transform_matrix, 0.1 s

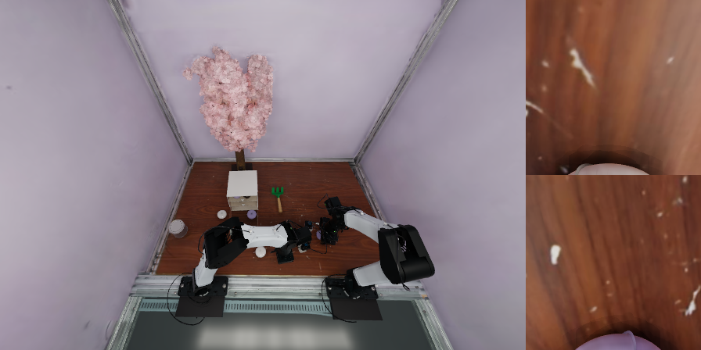R 220 -232 16, 4 17 -99, 99 -16 1, 70. L 123 -29 18, 0 0 -100, -98 -18 0, 47. Camera -116 50 876, 64 2 -77, 1 -100 -1
right matrix: 0.159 0.987 0.035 0.220 0.972 -0.162 0.168 -0.232 0.172 0.008 -0.985 0.016; gripper: 0.070
left matrix: 0.180 -0.984 -0.003 0.123 -0.984 -0.180 0.003 -0.029 -0.004 0.002 -1.000 0.018; gripper: 0.047

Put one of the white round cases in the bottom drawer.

right matrix: 0.159 0.987 0.035 0.220 0.972 -0.162 0.168 -0.233 0.171 0.008 -0.985 0.016; gripper: 0.071
left matrix: 0.179 -0.984 -0.004 0.144 -0.984 -0.179 0.009 -0.004 -0.009 0.002 -1.000 0.060; gripper: 0.040
